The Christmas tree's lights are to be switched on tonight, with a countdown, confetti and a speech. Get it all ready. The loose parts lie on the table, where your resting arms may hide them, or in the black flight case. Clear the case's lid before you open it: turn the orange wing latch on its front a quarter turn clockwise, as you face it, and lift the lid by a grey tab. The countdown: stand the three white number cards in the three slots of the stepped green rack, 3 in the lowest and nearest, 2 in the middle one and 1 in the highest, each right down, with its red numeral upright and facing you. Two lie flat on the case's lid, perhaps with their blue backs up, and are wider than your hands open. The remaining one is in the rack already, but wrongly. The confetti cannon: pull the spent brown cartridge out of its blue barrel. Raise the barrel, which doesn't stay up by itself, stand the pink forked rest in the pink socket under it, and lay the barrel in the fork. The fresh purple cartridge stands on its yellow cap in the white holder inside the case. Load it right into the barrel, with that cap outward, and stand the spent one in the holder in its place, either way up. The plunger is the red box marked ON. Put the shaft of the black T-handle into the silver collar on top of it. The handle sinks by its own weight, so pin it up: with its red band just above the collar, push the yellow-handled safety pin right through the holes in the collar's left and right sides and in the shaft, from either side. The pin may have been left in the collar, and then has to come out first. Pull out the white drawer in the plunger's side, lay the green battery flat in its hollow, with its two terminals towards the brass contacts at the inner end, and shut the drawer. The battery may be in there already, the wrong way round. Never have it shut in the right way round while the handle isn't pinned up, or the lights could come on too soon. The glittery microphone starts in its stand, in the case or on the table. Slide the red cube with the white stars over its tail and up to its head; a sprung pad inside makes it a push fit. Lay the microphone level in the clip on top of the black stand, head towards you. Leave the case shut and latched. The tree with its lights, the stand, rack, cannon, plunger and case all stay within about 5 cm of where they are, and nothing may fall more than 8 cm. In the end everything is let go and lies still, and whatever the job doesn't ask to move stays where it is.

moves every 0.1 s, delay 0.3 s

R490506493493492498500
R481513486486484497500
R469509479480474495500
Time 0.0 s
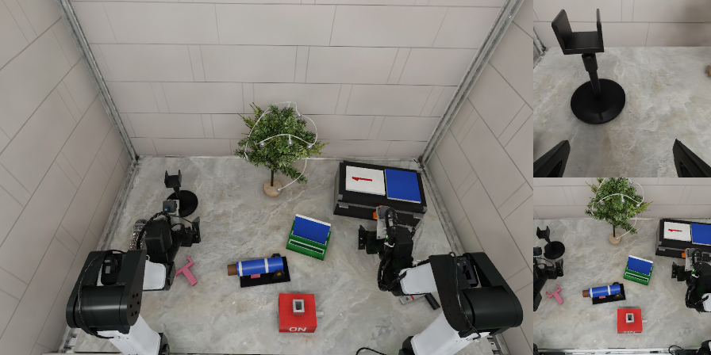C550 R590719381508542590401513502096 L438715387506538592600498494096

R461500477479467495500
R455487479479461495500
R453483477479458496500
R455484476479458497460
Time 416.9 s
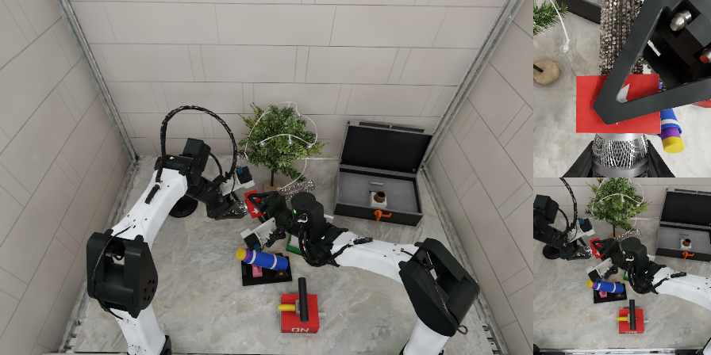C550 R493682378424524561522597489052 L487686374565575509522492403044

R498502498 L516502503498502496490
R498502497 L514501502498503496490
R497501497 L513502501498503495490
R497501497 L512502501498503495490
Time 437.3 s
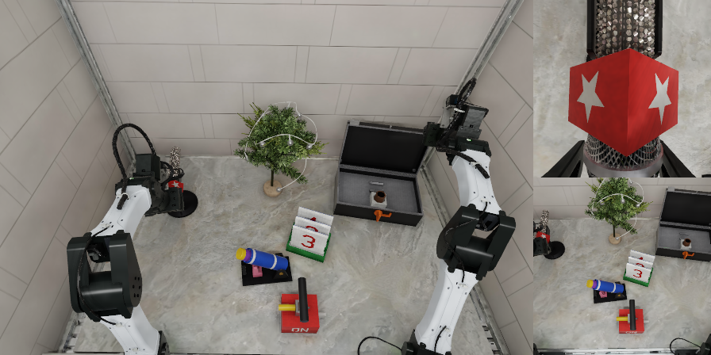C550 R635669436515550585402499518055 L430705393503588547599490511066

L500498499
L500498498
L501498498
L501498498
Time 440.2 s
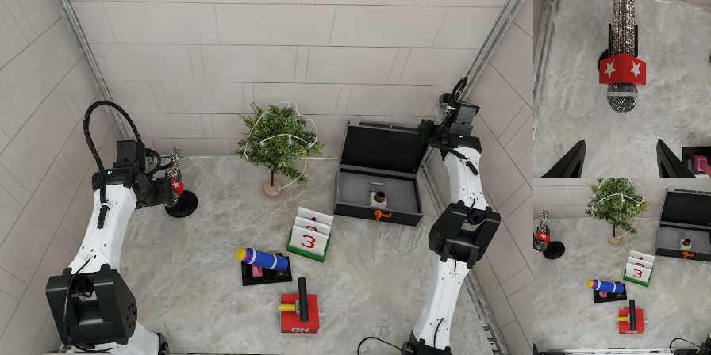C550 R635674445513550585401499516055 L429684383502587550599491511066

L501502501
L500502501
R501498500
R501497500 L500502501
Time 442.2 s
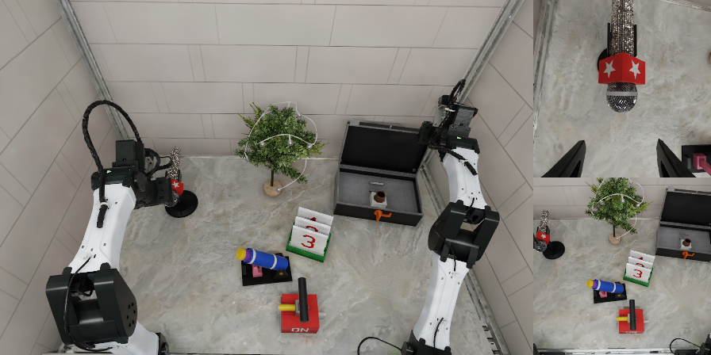C550 R636676446515550585402499518034 L429684383503587550599491510066

R497497498500499500494
R497497498500499500495
R497497499500499500495
R498497499500499501507
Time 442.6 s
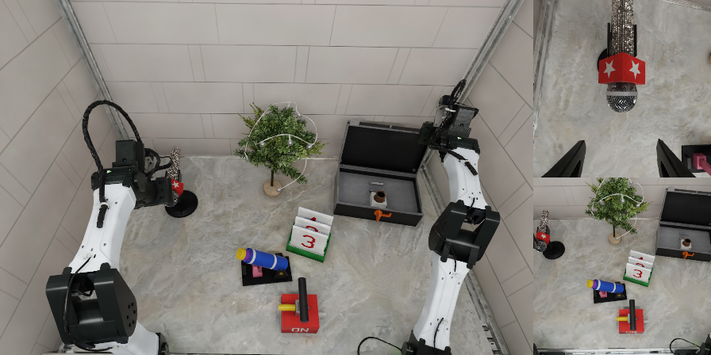C550 R636676445516550585402499518031 L429684383503587550599491510066

R498497499
R498497499
R498497499
R498497499
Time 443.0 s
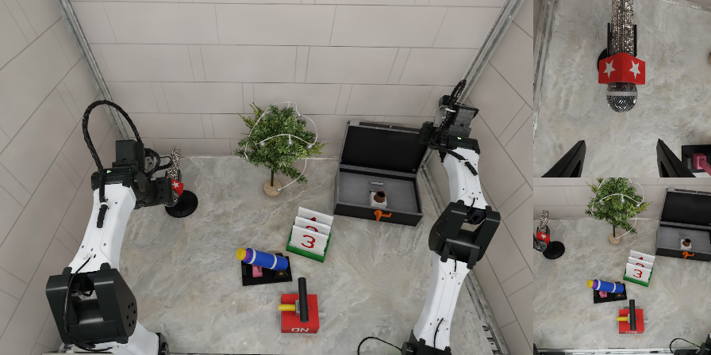C550 R636676445516550585402499518031 L429684383503587550599491510066

R498497500
R498497500
R498497501
R498498501
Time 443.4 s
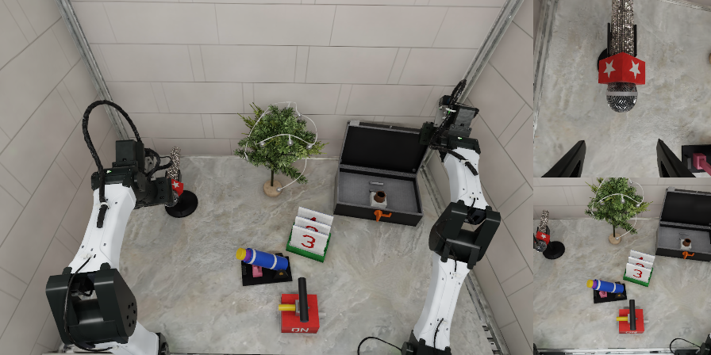C550 R636676445515550585402499518031 L429684383503587550599491510066

R498498501
R498498502
R499498501
R499498501
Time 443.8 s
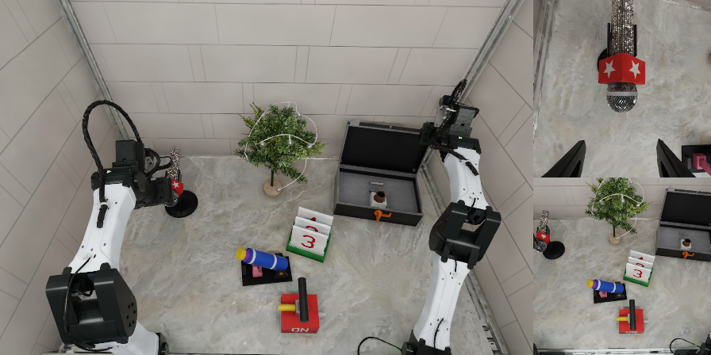C550 R636676445515551585402499518031 L429684383503587550599491510066

R500493499503500500500
R501488497506500499500
R501487493507500499500
R501486491508500499500
R501486489509500498500
R500485487510500498500
R500485483510500497500
R500485481510501497500
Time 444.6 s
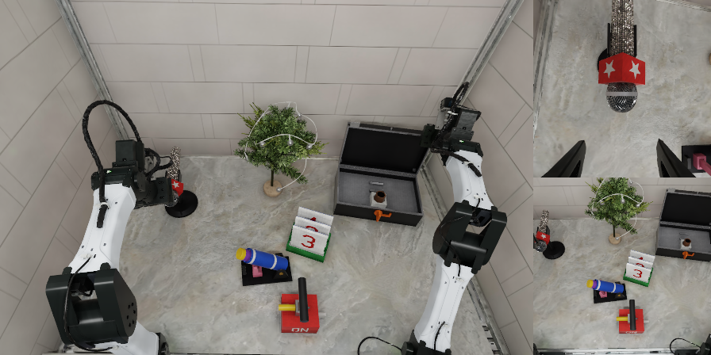C550 R635675441515548586402498517031 L429684383503587550599491510066

R499486480511501498500
R499486479511501498500
R499488478512501498500
R499489476512501498500
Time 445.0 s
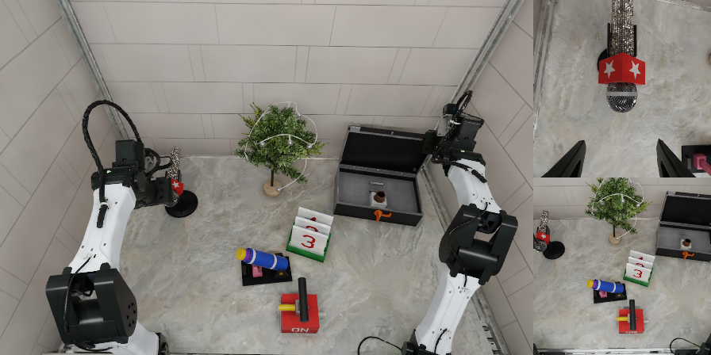C550 R634675434515544589401499517031 L429684383503587550599491510066

R498490475513501498500
R498491474513501498500
R498493473514501498500
R498495473514501498500
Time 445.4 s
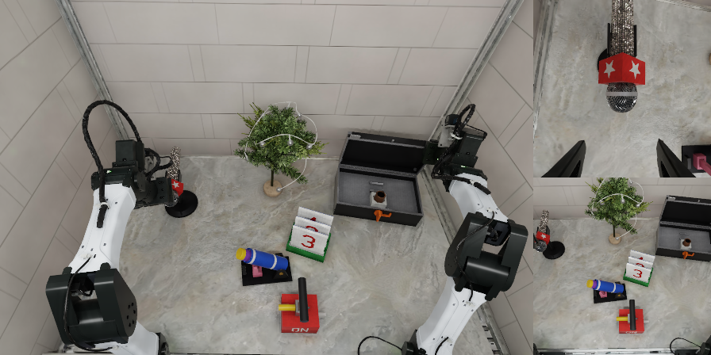C550 R632676425515539591401499517031 L429684383503587550599491510066

R498497473514501497500
R498498472514500497500
R498501473514500497500
R498503473514500497500
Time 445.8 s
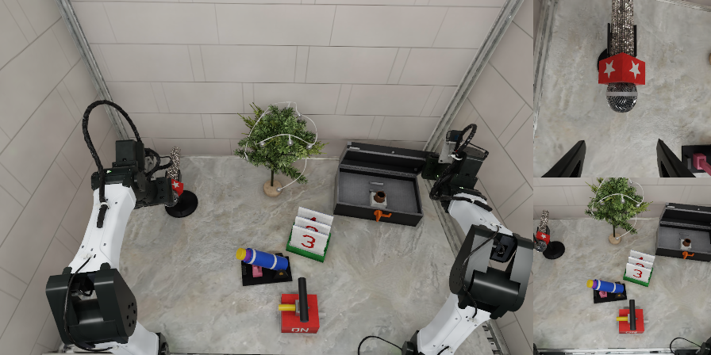C550 R630679414516534593401499517031 L429684383503587550599491510066

R498505475514500497500
R499507475514500497500
R499510477513500497500
R499513477512500497500
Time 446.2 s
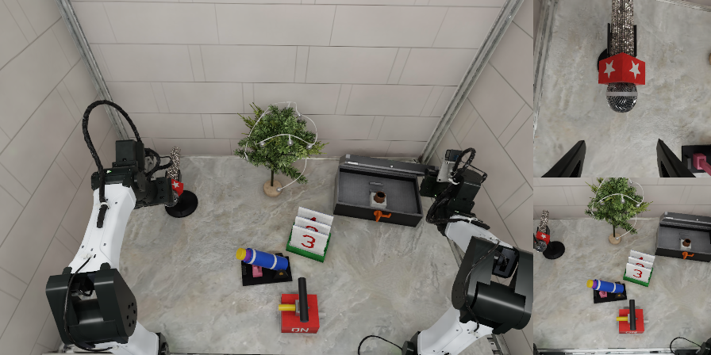C550 R628685405516528595401499517031 L429684383503587550599491510066

R498516479511500498500
R498520480511500498500
R499526482509500498500
R500532484508500499500
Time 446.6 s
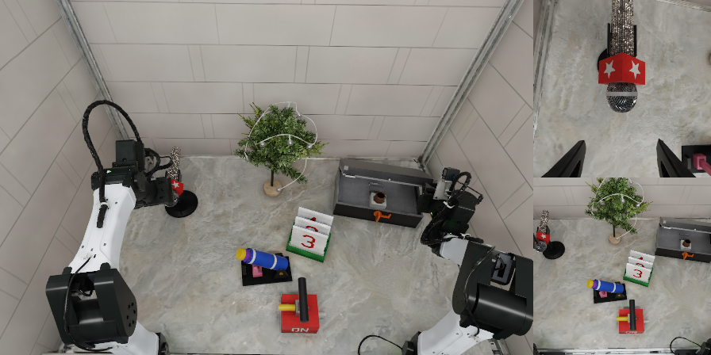C550 R626692397517521596401500517031 L429684383503587550599491510066

R500538486505499499500
R501545486
R501547488498500501500
R501550488495500502500
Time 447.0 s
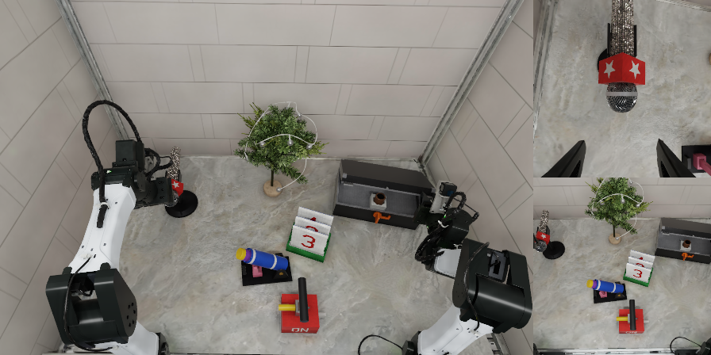C550 R625696393517512598402501517031 L429684383503587550599491510066

R501553489493501503500
R501558489491501503500
R501563490488501504500
R502567489485502505500
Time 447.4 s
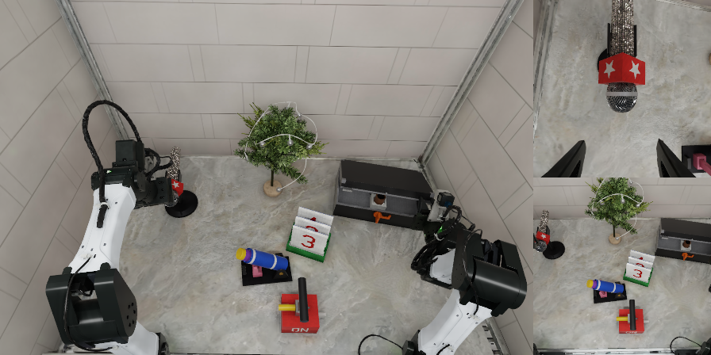C550 R625700392516504599401502516031 L429684383503587550599491510066

R502563489484503506500
R502558489484503507500
R501554489484503507500
R501552489485503507500
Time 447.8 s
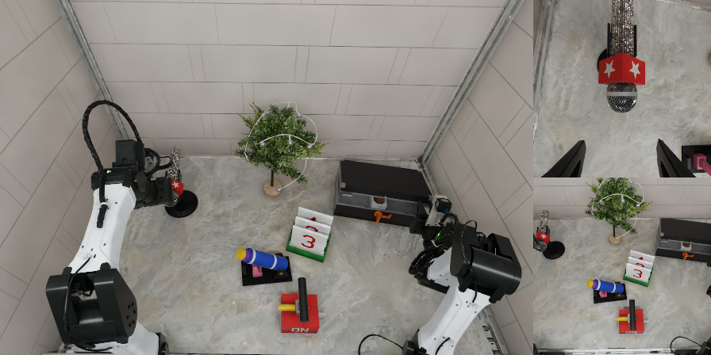C550 R626704392516502599401504515031 L429684383503587550599491510066

R501552489485503507500
R502552489485503507500
R501547490486503507500
R502534493489502505500
